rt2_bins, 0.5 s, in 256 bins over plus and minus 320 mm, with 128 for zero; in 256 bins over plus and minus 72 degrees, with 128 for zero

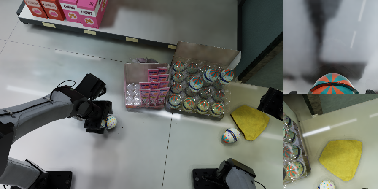R 201 -420 236, 47 -26 -84, -48 -88 0, 66. L 208 96 27, -7 -40 -91, 98 -19 1, 73. Camera 0 -4 785, 39 -4 -92, -2 -100 3

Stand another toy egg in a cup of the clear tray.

0 128 128 128 128 128 128 72 128 128 128 128 128 128 94
